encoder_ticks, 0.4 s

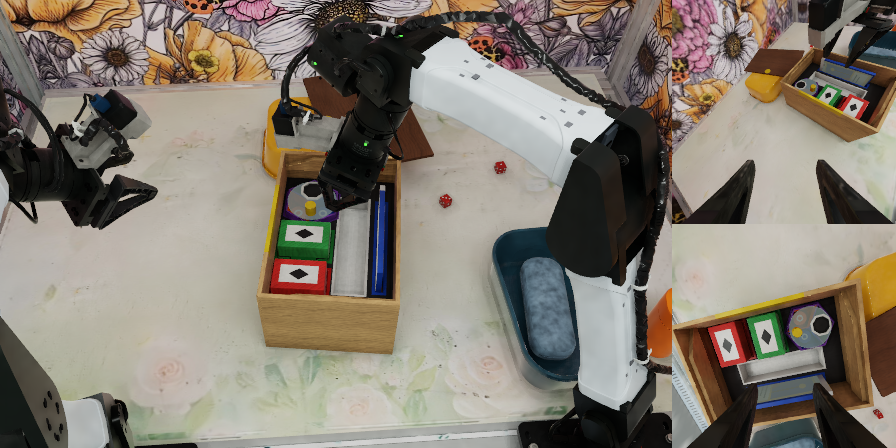R joints 42 113 112 -73 -9 -26, 306 6 189, 8 29 -95, 94 -35 -2, 57. L joints 16 68 66 -59 47 66, 283 257 257, 51 -62 -60, -84 -52 -17, 60. Camera -240 47 813, 61 -4 -79, -6 -100 0
2523,3334,3320,1213,1943,1750,57,2228,2823,2798,1372,2581,2803,60

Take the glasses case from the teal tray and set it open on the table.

2375,3190,3106,1202,1991,1915,79,2228,2823,2798,1372,2581,2803,61
